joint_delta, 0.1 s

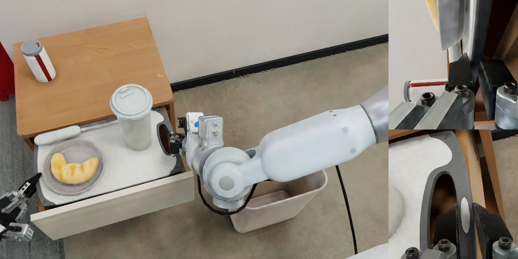R joints -149 -56 93 114 130 24 57, 566 -40 348, 76 14 -64, -5 -96 -27, 13. L joints 16 -20 54 -72 37 -34 -48, 564 296 349, 65 -76 -1, -1 1 -100, 7. Camera 92 77 1134, 51 -18 -84, -34 -94 0

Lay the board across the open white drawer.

R494497497497498502499487 L503495502506504501497493
